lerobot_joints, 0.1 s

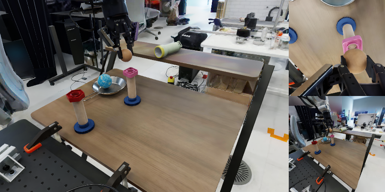R joints 28 30 -16 -101 -8 121 126, 612 94 182, -9 -28 -96, 95 -30 0, 33. Camera 185 -321 401, 65 53 -55, 61 -79 -4
{"j1.pos": 27.7, "j2.pos": 30.2, "j3.pos": -15.8, "j4.pos": -101.2, "j5.pos": -7.6, "j6.pos": 121.2, "j7.pos": 125.7, "grip.pos": 38}

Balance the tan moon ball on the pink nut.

{"j1.pos": 28.0, "j2.pos": 31.7, "j3.pos": -16.3, "j4.pos": -101.4, "j5.pos": -9.7, "j6.pos": 122.3, "j7.pos": 125.2, "grip.pos": 0}
